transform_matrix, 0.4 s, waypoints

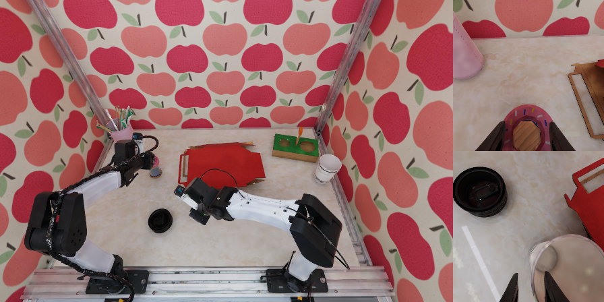R 218 39 113, 33 43 -84, 88 -46 11, 25. L 454 271 137, 81 -6 -59, -7 -100 0, 43. Camera -139 -82 861, 65 1 -76, -1 -100 -2
right matrix: 0.339 0.880 0.334 0.218 0.773 -0.463 0.434 0.039 0.536 0.112 -0.837 0.113; gripper: 0.025
left matrix: 0.586 -0.072 0.807 0.454 -0.044 -0.997 -0.057 0.271 0.809 -0.002 -0.587 0.137; gripper: 0.043

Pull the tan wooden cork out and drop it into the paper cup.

right matrix: 0.338 0.879 0.336 0.218 0.774 -0.463 0.432 0.039 0.536 0.114 -0.837 0.113; gripper: 0.026
left matrix: 0.586 -0.072 0.807 0.454 -0.044 -0.997 -0.057 0.271 0.809 -0.002 -0.588 0.138; gripper: 0.025
